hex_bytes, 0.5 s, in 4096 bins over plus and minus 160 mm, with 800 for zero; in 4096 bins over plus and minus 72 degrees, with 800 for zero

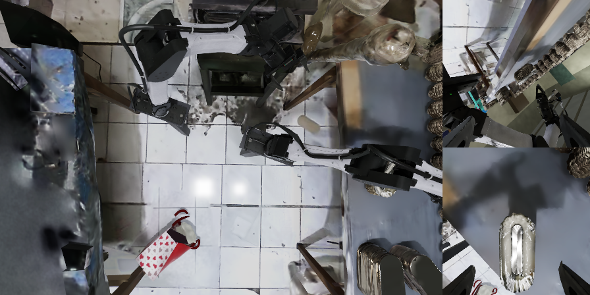R 655 690 -48, 21 94 27, 78 1 -62, 91. L 256 694 271, 73 53 -43, 69 -58 44, 91. Camera 860, 3 100 6, 100 -3 0

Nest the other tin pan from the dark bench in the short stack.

done
